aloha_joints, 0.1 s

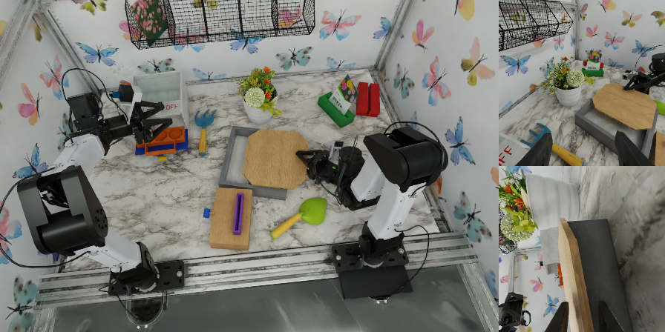R joints 10 105 11 72 -28 80, 312 -169 62, 73 61 -31, -25 -19 -95, 29. L joints 12 90 58 -5 77 34, 370 221 256, 38 -91 -14, -92 -39 2, 60. Camera -170 22 860, 51 -3 -86, -9 -100 -3
[0.208, 1.572, 1.020, -0.095, 1.346, 0.600, 0.63, 0.170, 1.829, 0.185, 1.261, -0.491, 1.391, 0.31]

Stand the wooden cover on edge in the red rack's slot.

[0.208, 1.572, 1.020, -0.095, 1.346, 0.600, 0.64, 0.168, 1.728, 0.197, 1.158, -0.496, 1.391, 0.00]
